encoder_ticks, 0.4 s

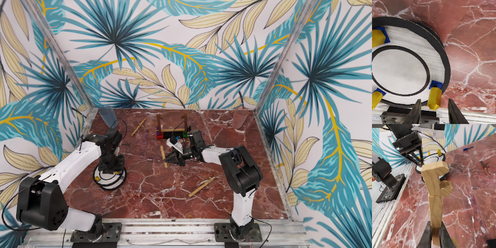R joints 27 110 58 7 -65 -20, 298 20 120, -15 94 -30, 93 3 -36, 11. L joints -13 84 63 -70 -1 -21, 235 252 119, -2 2 -100, 14 -99 -2, 34. Camera -110 -60 911, 63 -2 -78, 0 -100 2
2357,3299,2712,2131,1313,1819,11,1899,3008,2768,1254,2042,1807,34

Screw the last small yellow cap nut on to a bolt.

2357,3299,2712,2131,1313,1819,0,1903,3006,2764,1270,2050,1262,30
